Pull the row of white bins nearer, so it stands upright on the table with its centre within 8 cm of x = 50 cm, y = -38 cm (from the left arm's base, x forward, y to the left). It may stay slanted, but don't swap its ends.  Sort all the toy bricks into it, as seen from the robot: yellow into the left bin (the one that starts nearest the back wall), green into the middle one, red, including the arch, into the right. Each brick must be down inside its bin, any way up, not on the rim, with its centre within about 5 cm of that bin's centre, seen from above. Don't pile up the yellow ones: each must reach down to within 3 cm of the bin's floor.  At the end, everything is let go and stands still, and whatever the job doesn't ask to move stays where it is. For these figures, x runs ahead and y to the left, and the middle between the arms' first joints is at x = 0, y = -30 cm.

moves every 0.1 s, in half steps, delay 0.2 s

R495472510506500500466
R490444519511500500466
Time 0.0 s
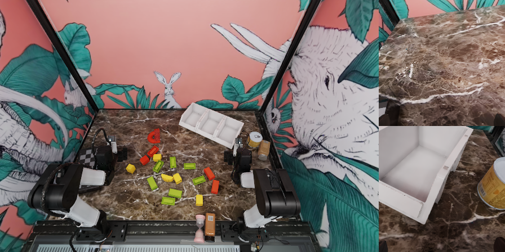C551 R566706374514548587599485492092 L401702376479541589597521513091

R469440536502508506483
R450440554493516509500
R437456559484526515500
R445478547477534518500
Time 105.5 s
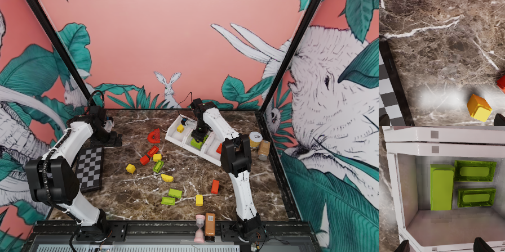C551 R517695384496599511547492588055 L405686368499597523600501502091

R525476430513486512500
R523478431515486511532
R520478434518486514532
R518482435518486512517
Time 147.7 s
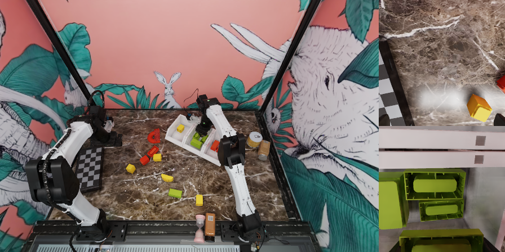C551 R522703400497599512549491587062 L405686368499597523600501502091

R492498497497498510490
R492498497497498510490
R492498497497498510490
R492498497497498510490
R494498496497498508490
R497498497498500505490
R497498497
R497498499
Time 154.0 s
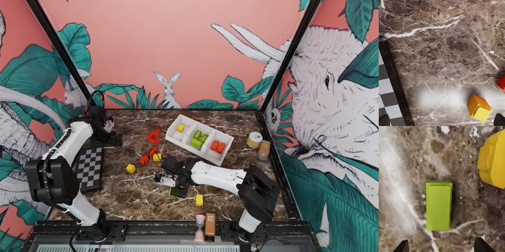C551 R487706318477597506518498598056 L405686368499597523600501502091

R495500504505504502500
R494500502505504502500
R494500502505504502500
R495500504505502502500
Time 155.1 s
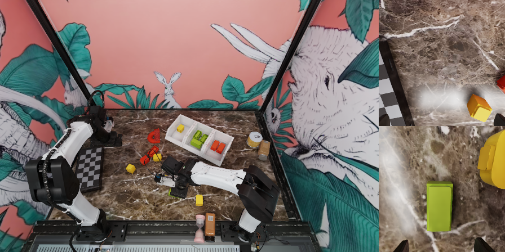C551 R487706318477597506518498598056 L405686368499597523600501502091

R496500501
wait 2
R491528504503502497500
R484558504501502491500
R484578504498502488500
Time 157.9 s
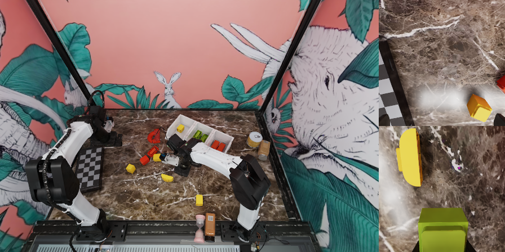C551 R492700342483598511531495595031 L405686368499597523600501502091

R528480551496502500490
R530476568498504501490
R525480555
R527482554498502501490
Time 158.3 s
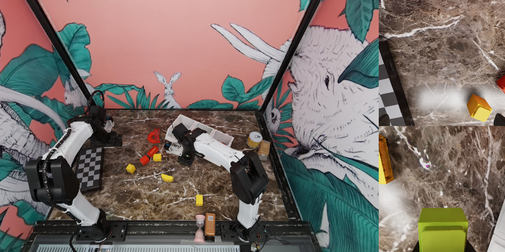C551 R496696352483598512535494593031 L405686368499597523600501502091

R525484555498502501490
R527482571498504501490
R525488555
R527492554498504501490
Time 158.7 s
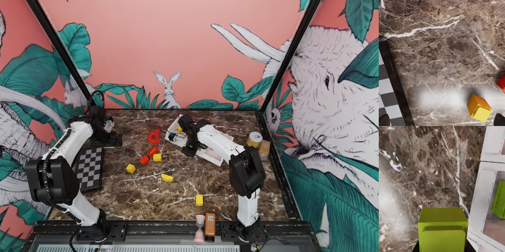C551 R500693363483598514539493592031 L405686368499597523600501502091

R528494556496502501490
R530494572499504503490
R524496557
R525506553498502501490
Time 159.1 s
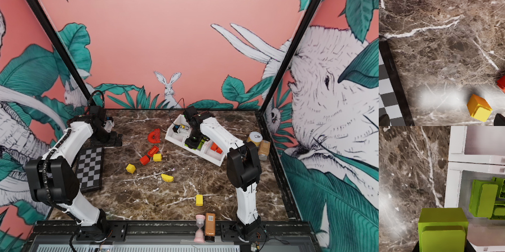C551 R505692373483597516543493590031 L405686368499597523600501502091

R518510547496500501490
R516512554499502503490
R518514547
R519510538
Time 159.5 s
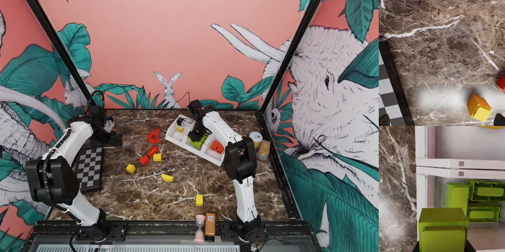C551 R508693385483597518547492588031 L405686368499597523600501502091

R512510525499500503490
R505514518
R502518510496500501490
R501522513
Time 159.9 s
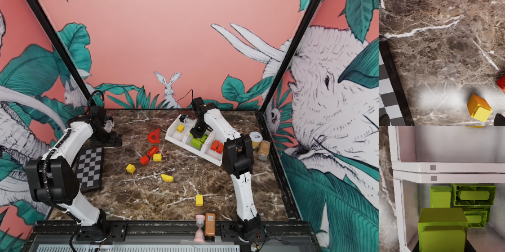C551 R511695389484597518548492587031 L405686368499597523600501502091

R502522516
R503516518
R503512520501502504490
R502506521
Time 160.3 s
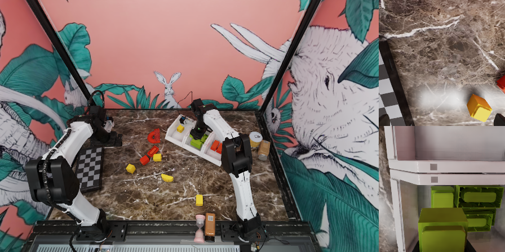C551 R511699389485598515549494587031 L405686368499597523600501502091

R500504517
R499500515
R499498513
R499498513
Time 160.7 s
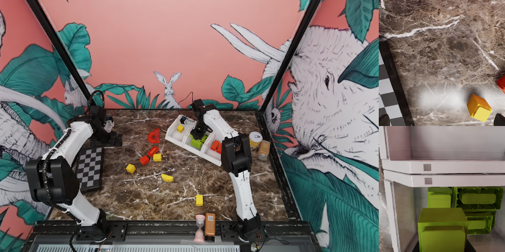C551 R512700390485598515549494587031 L405686368499597523600501502091

R498498511
R500500511
R500500511
R498500511
R500500511
R500500511
R500500511
R500500511
R500500511
R499500509
R498500507
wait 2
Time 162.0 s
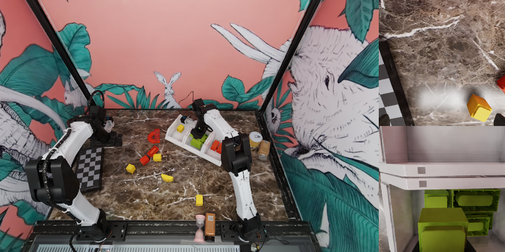C551 R512700392484597516550494587031 L405686368499597523600501502091

hold
hold
R502522495495498498490
R503544490490498497490
R506558487485498495490
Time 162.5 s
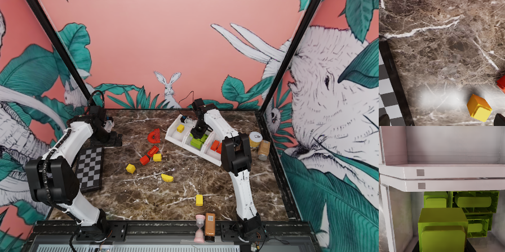C551 R511700392483597516549494587031 L405686368499597523600501502091

R506566483483500496490
R508558482485500495490
R508548482487500494490
R505530485490500497517
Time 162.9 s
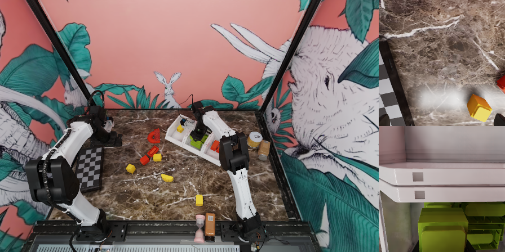C551 R511707392485598511549498587031 L405686368499597523600501502091

R506520487492500497517
R506514487495500498515
R506510487
R506510489
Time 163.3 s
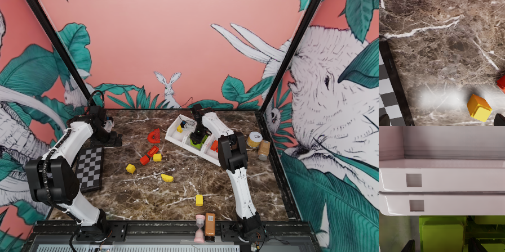C551 R512711391486599508549500587046 L405686368499597523600501502091

R506510487
R505474490503500501510
R502438495510500505510
R503414497516500507505
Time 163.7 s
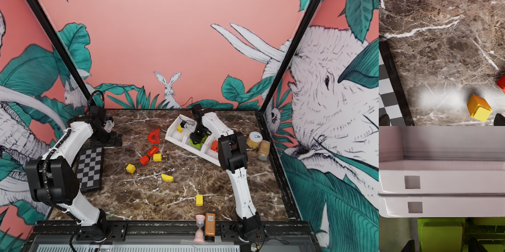C551 R511711391485599509549500587048 L405686368499597523600501502091

R501392497520500507500
R502384467523504508500
R501388437520508507500
R504422411511518506500
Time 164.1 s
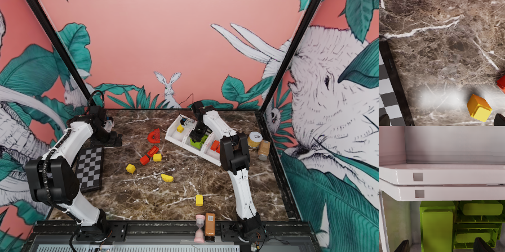C551 R511703392483597515549495587055 L405686368499597523600501502091

R500448410509528507500
R494478408505532507500
R496492439504528505500
R498490445506532504500
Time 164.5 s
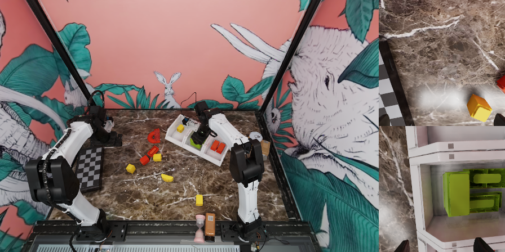C551 R513693379481596520555494583055 L405686368499597523600501502091

R501488442508536505500
R503488424507538506500
R501484418507540508500
R500484423511544511500
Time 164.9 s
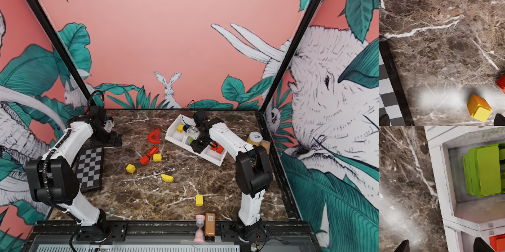C551 R512695365482596520567497574055 L405686368499597523600501502091

R503492430508542510500
R504496428508544510500
R504496428508546510500
R506498433507544508500
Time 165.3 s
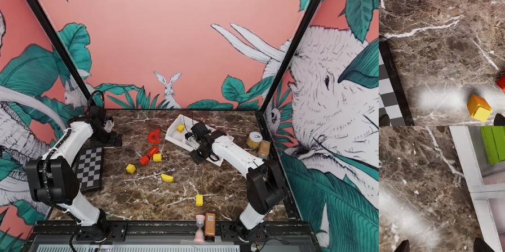C551 R512694354482595524577499564055 L405686368499597523600501502091

R508498431506546510500
R509502430506548510500
R512504431505546509500
R511504429506546510500
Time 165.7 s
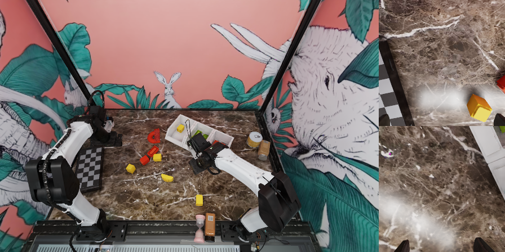C551 R511695341482595527587502550055 L405686368499597523600501502091

R513506428506548510500
R515512428505546509500
R517514427505546509500
R518516431505546507500
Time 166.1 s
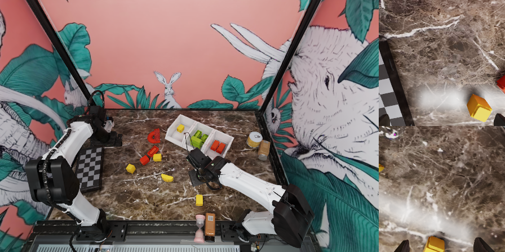C551 R511697328482594529593507535055 L405686368499597523600501502091

R523516438505544507500
R525514449506542504500
R528510472507534502500
R527514481506528500500
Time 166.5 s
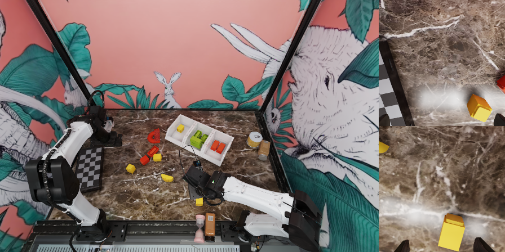C551 R510699315482593531597512519055 L405686368499597523600501502091

R527516485506524498500
R525518482506520498500
R524516484507518497500
R524514489507518497500
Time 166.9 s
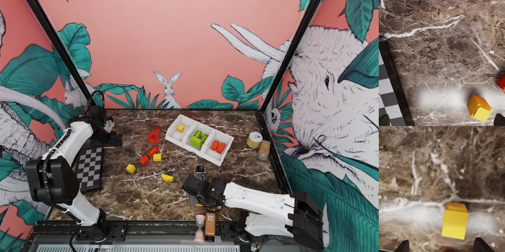C551 R510701311484593532599513511055 L405686368499597523600501502091

R522512491507516497500
R522512491507514497500
R522512491509514496500
R523512493509512496500
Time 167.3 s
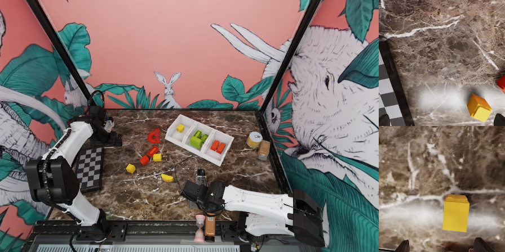C551 R510703308485594532599513506055 L405686368499597523600501502091

R522508500509510496500
R522506507509508496500
R520504507509506496500
R520504507509506495500
